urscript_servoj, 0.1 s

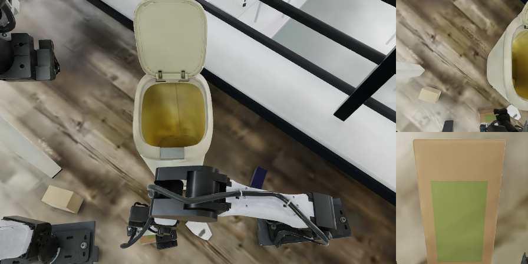R joints 80 162 76 1 0 -16, 61 55 95, 0 9 -100, 99 11 1, 91. L joints -17 77 99 -85 -6 -13, 268 249 688, 47 -2 -88, -3 -100 1, 92. Camera -75 1 1088, 44 -9 -89, -10 -99 5
servoj([1.3937, 2.8300, 1.3326, 0.0090, -0.0036, -0.2822]) # right
rq_move(1) # right
servoj([-0.2990, 1.3415, 1.7321, -1.4858, -0.1094, -0.2334]) # left
rq_move(0) # left

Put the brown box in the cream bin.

servoj([1.3957, 2.9008, 1.4023, 0.0283, -0.0129, -0.2830]) # right
rq_move(0) # right
